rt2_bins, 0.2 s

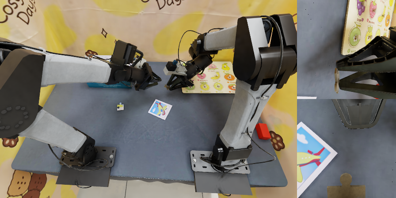R 304 -73 64, -24 69 -68, 95 31 -1, 28. L 293 -11 111, 28 -77 -57, 15 -55 82, 23. Camera -88 3 558, 54 4 -84, 5 -100 -1

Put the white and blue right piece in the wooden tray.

0 128 128 128 129 128 128 209 129 124 125 129 128 128 189
